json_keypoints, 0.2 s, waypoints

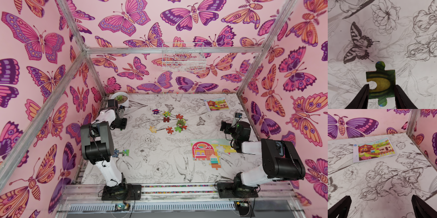R 379 -357 94, 90 -13 -42, -16 -99 -3, 92. L 383 361 66, 28 0 -96, -13 -99 -3, 40. Camera -137 90 879, 63 -1 -77, -2 -100 0
{"right": {"points": [271.3, -340.9, 144.5, 387.9, -301.2, 95.7, 370.3, -412.1, 92.7]}, "left": {"points": [349.1, 361.2, 180.9, 378.9, 331.4, 64.6, 386.3, 390.5, 66.6]}}

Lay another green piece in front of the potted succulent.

{"right": {"points": [271.3, -340.9, 144.4, 387.9, -301.1, 95.7, 370.3, -412.1, 92.7]}, "left": {"points": [347.1, 397.7, 198.5, 383.4, 368.0, 84.5, 388.2, 423.4, 85.2]}}
